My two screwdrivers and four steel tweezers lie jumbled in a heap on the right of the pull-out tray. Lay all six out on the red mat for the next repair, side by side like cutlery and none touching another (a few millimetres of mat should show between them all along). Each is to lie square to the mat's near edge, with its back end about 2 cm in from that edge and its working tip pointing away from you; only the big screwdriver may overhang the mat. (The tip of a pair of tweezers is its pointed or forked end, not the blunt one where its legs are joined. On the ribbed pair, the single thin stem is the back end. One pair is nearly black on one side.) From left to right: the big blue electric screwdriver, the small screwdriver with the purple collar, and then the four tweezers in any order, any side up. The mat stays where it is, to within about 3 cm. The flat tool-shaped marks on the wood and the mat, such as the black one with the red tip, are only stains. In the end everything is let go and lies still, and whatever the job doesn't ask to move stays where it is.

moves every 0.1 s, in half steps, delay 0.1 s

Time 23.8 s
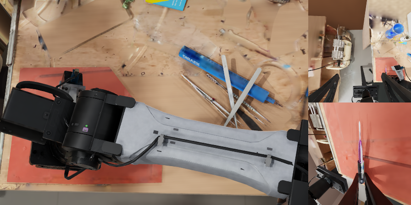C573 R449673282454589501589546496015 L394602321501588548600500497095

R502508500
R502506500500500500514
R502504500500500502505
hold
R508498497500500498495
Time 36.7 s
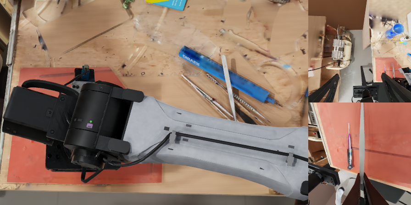C573 R459668280467594501594533501008 L394602321501588548600500497095

R474534500498510506500
R474518502501506508500
R474512500503506510500
R478514500503504508500
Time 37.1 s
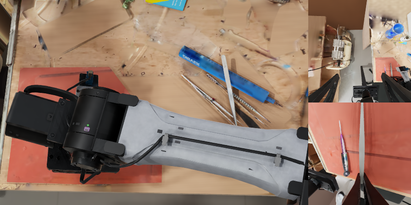C573 R459673280468595500595532497008 L394602321501588548600500497095

R480514499502504506500
R478500500503504508500
R478500500503504508500
R478500500503504508500
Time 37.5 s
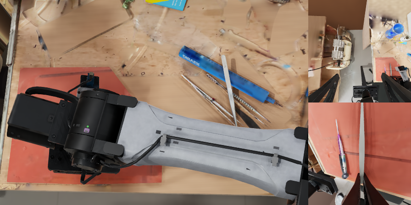C573 R459674280469595500595531496008 L394602321501588548600500497095

R480502501503502508500
R484504501502502506500
R492506505
R498510504
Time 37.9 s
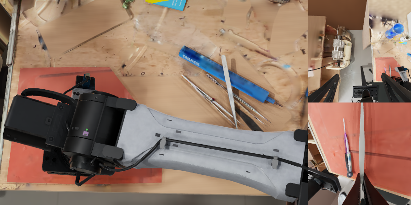C573 R456673280465594501593535496008 L394602321501588548600500497095

R502508504
R502504504
R502500504
R502500502
